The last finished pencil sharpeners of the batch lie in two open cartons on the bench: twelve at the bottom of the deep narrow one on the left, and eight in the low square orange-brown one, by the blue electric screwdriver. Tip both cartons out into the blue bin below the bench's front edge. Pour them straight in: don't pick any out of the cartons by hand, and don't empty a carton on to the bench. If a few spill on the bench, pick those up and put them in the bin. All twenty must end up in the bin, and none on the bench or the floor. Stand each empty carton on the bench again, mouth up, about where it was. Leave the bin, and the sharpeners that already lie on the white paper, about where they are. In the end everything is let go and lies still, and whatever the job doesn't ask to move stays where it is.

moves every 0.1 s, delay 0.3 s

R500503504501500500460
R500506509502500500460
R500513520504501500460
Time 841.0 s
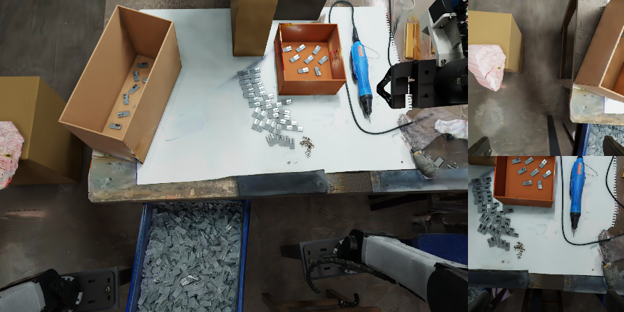C573 R578610314495590542599500511093 L402609296496589545599499511093

R500517531507501501476
R500520539510502501486
R499520545512502501500
R498517544513502501500
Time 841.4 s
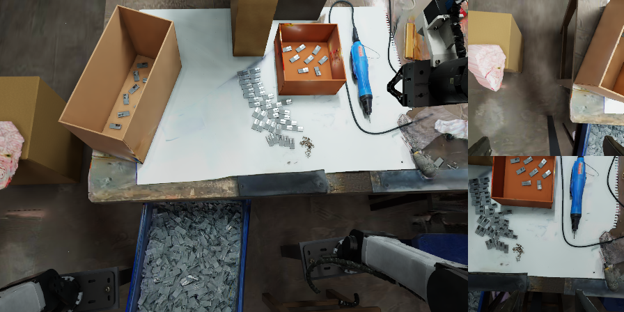C573 R578614317495590543599500511039 L402609296496589545599499511093

R498516546514502501500
R499516546515502501500
R499515545514502501500
R499516546515502501500
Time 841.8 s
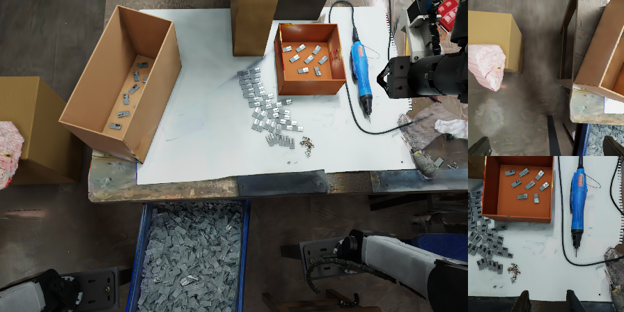C573 R578624328495587549600500509031 L402609296496589545599499511093

R498516547515502501500
R498515544515502501500
R498515545516502501500
R498515546517502501500
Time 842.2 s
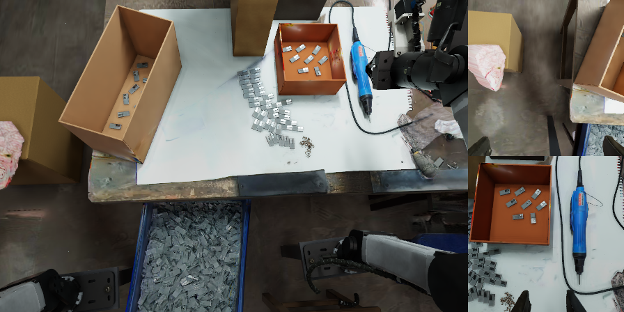C573 R578632337496583556600500508031 L402609296496589545599499511093

R498514544516502501500
R498513542516502501500
R498510539516502500500
R499507535515502500500
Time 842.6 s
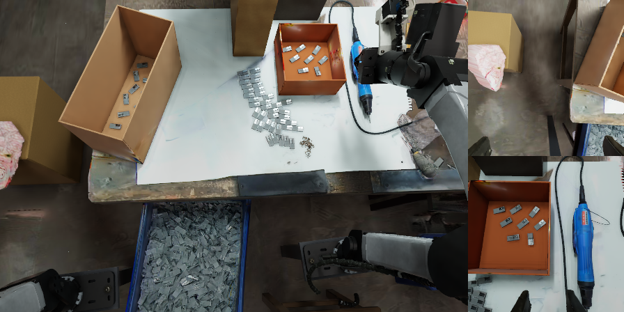C573 R578641348495577563600501506031 L402609296496589545599499511093

R499504531514502500500
R500500527512502500500
R499496519510501500500
R499496516508501500500
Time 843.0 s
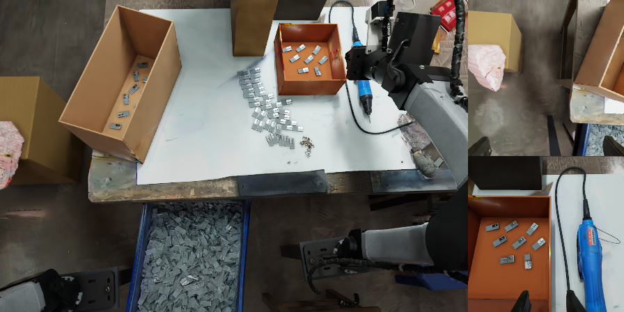C573 R578649357496571570600501506031 L402609296496589545599499511093

R499499514507501500500
R498502513506501500500
R498505512505501500500
R498504512505501500500
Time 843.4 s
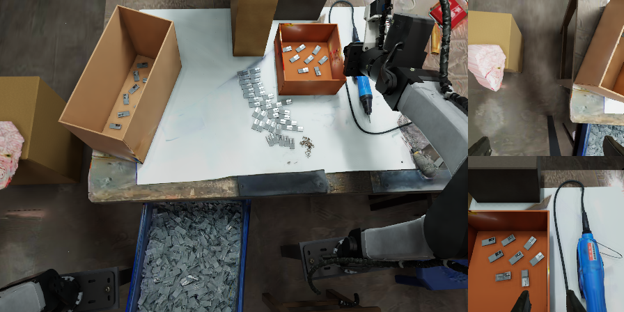C573 R578650361496566575600500505031 L402609296496589545599499511093

R499503512505502500500
R499501510505502500500
R499500508504501500500
R500498506503501500500
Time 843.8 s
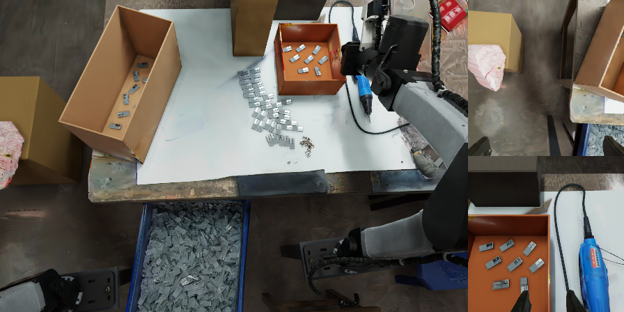C573 R578652363496564577600500505031 L402609296496589545599499511093

R500498506
R500498505
R500498505
R499498504
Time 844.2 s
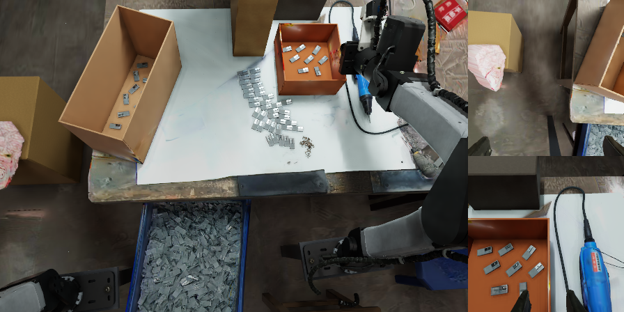C573 R578653365497562578600500504031 L402609296496589545599499511093

R499498503
R499498502
R500498501
hold
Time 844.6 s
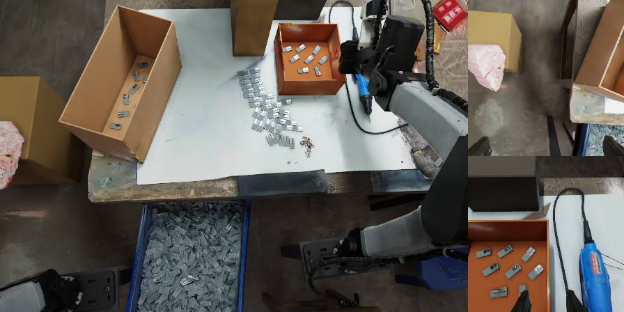C573 R578653365497562579600500504031 L402609296496589545599499511093

hold
R501504503 L505501503501501500460
R501509506501500500500 L509503505502502500460
R502518509502500499500 L520506512504504500460
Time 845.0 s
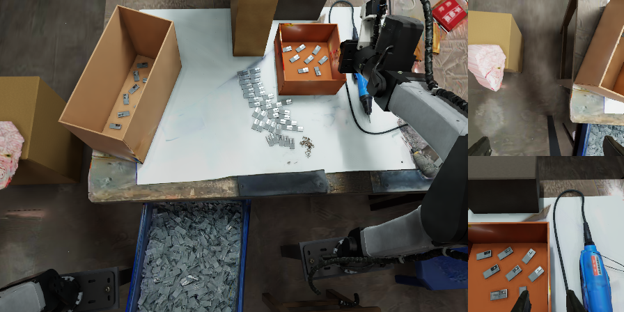C573 R577652366497561579600500503031 L402609296496589545599499511093

R502524510503500499500 L530508516507506500476
R502524508 L536506520510506499487
R502521506 L536504521512505499500
R502514505 L532502522512504499500
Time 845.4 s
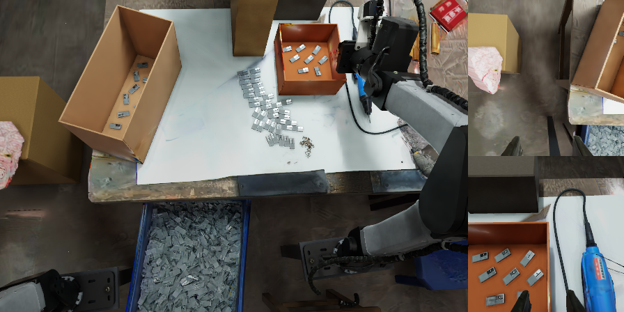C573 R578656368497561579600500503031 L406612298498589545600499507038

R502510504 L532502523513504499500
R501510502 L533502524513504499500
R501511501 L532502523513504499500
R501510499 L533501523513504499500
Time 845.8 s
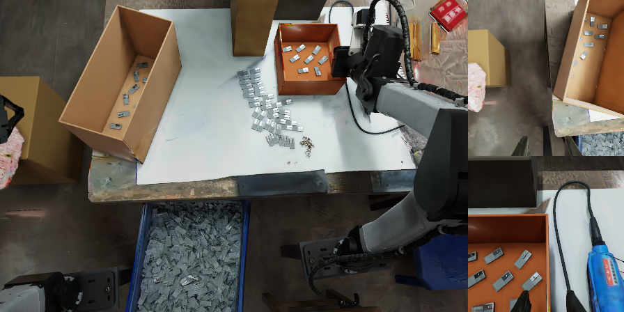C573 R578663370498560580600500503031 L419616303504586551600498496031

R501509499 L534501523514503499500
R501508498 L533500522514503498500
R501507498 L534500522514503498500
R501506497 L535499523515503497500
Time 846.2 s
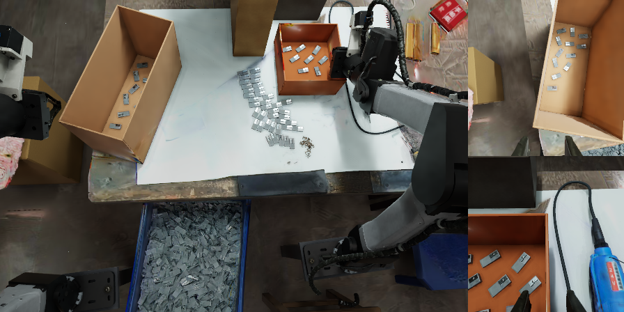C573 R578665371498559581600500503031 L431621309509582557599498487031

R501506497 L535499522514503498500
R501506496499499499469 L536502522514504497500
R501506496498499499469 L537503523514503497500
R501505497498500500489 L536506522512503498500
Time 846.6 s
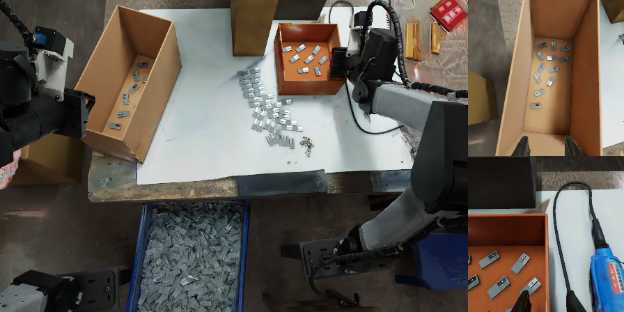C573 R578665371498558581600500503031 L443624314514576564598499480031

R501506497 L533504521512503498500
R501506497 L529502519512502497500
R501506497 L518498514509500497500
R501506497 L510495511507499498500
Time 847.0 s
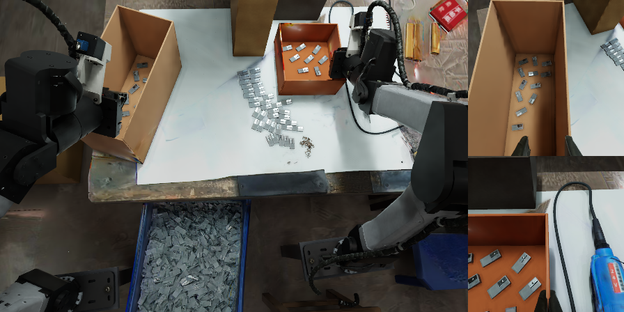C573 R578665371497558582600500503003 L455628318520569569596500472031

R501504497 L503493508505498498500
R501501497 L501495506503498499500
R501496497 L501498504
R501491497 L501498503
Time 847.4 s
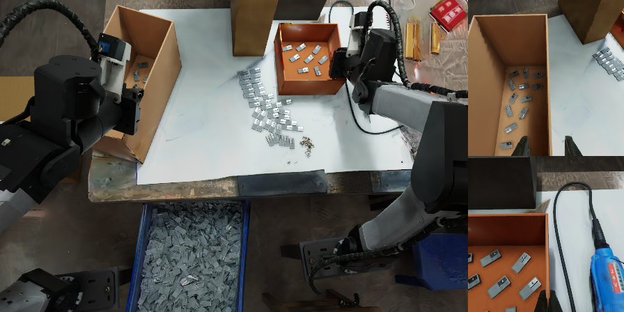C573 R578665371497558582600500503003 L461629321522564573595501470031

R501484497 L502498503
R501478497 L502499502
R501474496 L501499501
R501471497
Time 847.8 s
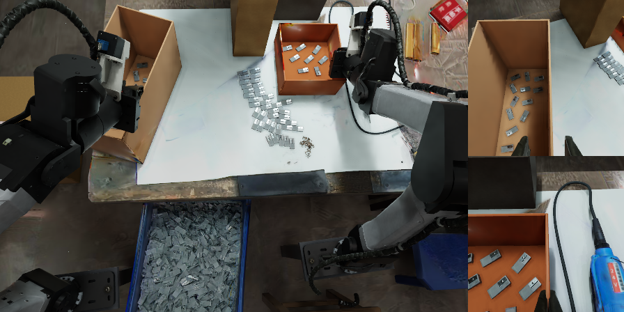C573 R578665371498558581600500503003 L461628322522563575596501471031

R500469499
R500467501503498499498
R500465502504498499498
R500462503505498499498
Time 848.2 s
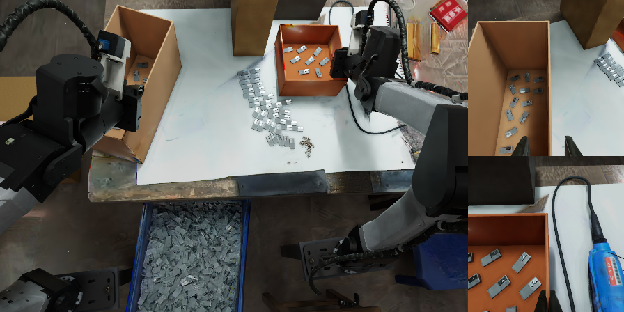C573 R578665370498562578600500502003 L461628322522563575596501472031

R500460505506499499498
R500461506506499499498
R500461507507499500498
R500462508508499500498
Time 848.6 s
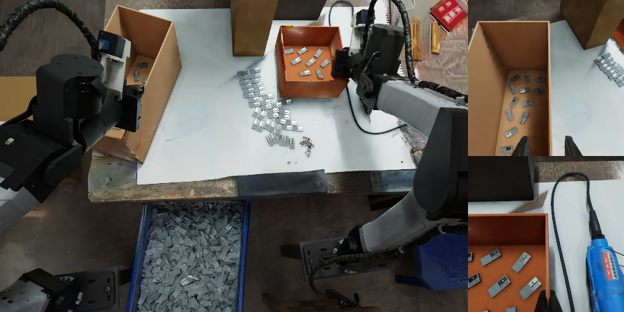C573 R578664368499564577600500502003 L461628322522563575596501472031

R499462508508498500498
R500462508508499500498
R500462508508499500498
R499464508509499500498
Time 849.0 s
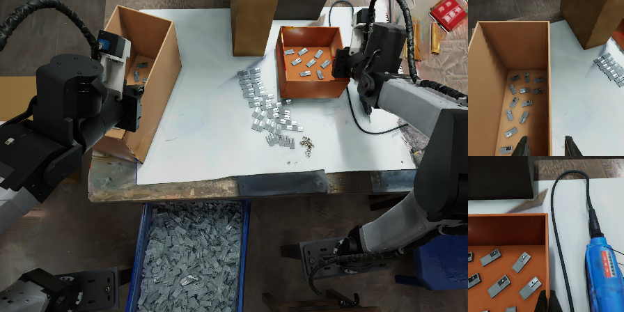C573 R578664368499565576600500502003 L461628322522563575596501472031

R499467511510499501498
R498470513510499501498
R499477512509500502498
R498484509507500502498
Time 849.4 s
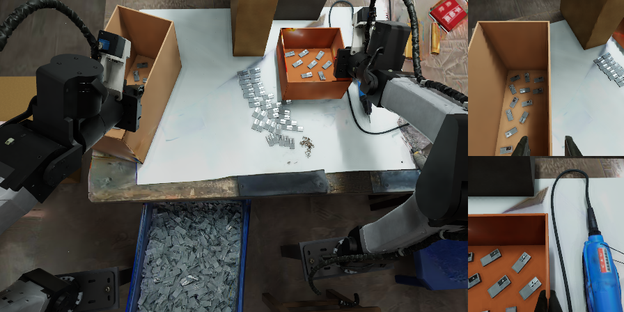C573 R578661367499566575600498503003 L461628322522563575596501472031

R498492505505500502498
R498496503503500502498
R498498502
hold
